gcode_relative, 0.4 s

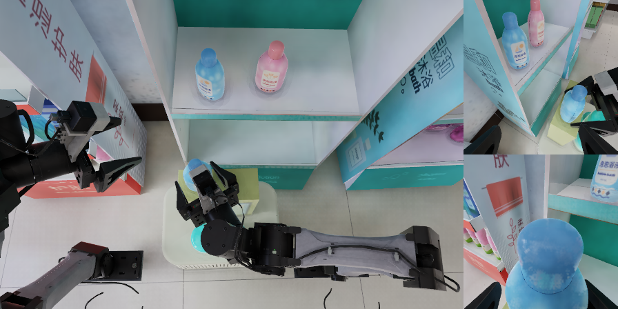R 173 43 311, 85 48 -24, 50 -87 1, 82. L 200 160 443, 44 -78 -43, -87 -50 1, 83. Camera -11 -11 955, 34 -3 -94, -1 -100 3

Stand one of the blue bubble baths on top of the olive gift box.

T1 G91 G1 X0.8 Y-1.1 Z0.5 A0.0 B-0.2 C-0.4 S33.0
T2 G91 G1 X0.0 Y0.0 Z0.0 A0.0 B0.0 C0.0 S82.1
